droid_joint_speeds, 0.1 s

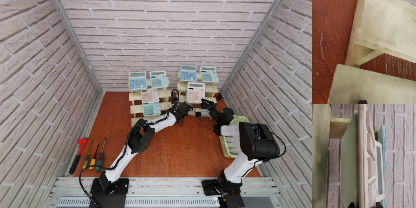R joints -11 106 42 67 -34 -91, 476 -265 186, 88 47 4, -6 2 100, 20. L joints -49 140 116 -19 -24 -53, 471 -128 79, 74 -24 -64, 7 -91 41, 0. Camera -48 60 799, 63 0 -78, 0 -100 1

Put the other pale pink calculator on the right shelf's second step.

[0.01, 0.00, -0.02, 0.02, 0.02, 0.00, 1.00, 0.00, 0.00, 0.00, 0.00, 0.00, 0.00, 1.00]
